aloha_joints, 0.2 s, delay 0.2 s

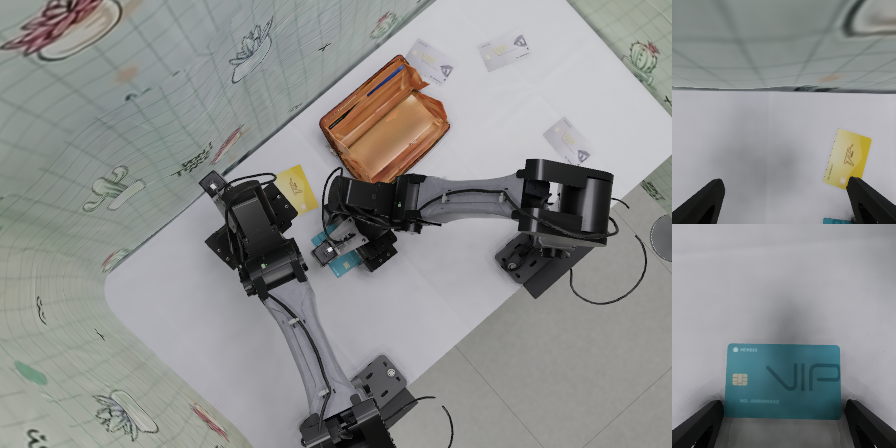R joints 41 99 49 -17 -20 -40, 226 53 15, 4 51 -86, 100 -8 0, 92. L joints -16 86 63 -38 -8 -15, 363 157 127, 50 1 -87, 2 -100 0, 91. Camera 173 115 1280, 7 -5 -100, -65 -76 0
[-0.276, 1.498, 1.107, -0.660, -0.135, -0.261, 0.99, 0.717, 1.724, 0.862, -0.295, -0.353, -0.701, 1.00]

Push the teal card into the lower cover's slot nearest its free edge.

[-0.276, 1.498, 1.107, -0.662, -0.135, -0.261, 1.00, 0.720, 1.731, 0.855, -0.299, -0.339, -0.697, 1.00]
